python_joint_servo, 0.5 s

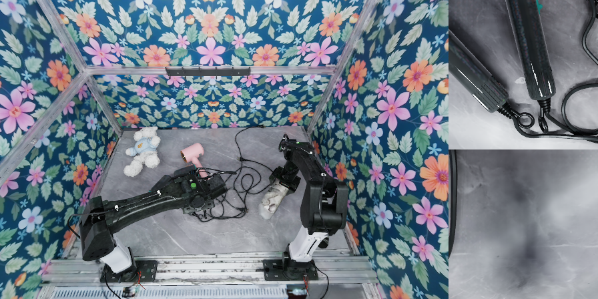R joints -4 100 79 -74 -7 34, 297 -303 98, -11 11 -99, -60 -80 -2, 71. L joints -61 97 82 -68 -20 -72, 214 48 141, 35 8 -93, 22 -98 0, 72. Camera -109 -48 883, 62 -1 -78, -1 -100 1
right.servo_j([-0.068, 1.741, 1.387, -1.296, -0.115, 0.596])
right.gripper.move(0.071)
left.servo_j([-1.059, 1.688, 1.435, -1.194, -0.353, -1.256])
left.gripper.move(0.072)

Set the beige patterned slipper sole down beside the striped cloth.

right.servo_j([-0.258, 1.750, 1.289, -1.189, -0.062, 0.368])
right.gripper.move(0.065)
left.servo_j([-0.912, 1.643, 1.397, -1.236, -0.339, -1.402])
